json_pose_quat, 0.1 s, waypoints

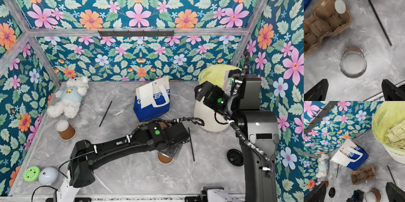R 293 -261 417, 81 23 -54, -13 -82 -55, 91. L 213 -131 152, 32 -20 -93, -48 -88 2, 84. Camera -113 -57 895, 62 -1 -78, -1 -100 0
{"right": {"position": [0.293, -0.261, 0.417], "rotation": [0.229, -0.856, 0.188, -0.423], "gripper": 0.091}, "left": {"position": [0.213, -0.131, 0.152], "rotation": [0.058, 0.951, -0.241, 0.184], "gripper": 0.084}}

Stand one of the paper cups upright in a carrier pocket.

{"left": {"position": [0.214, -0.128, 0.134], "rotation": [0.043, 0.952, -0.249, 0.171]}}
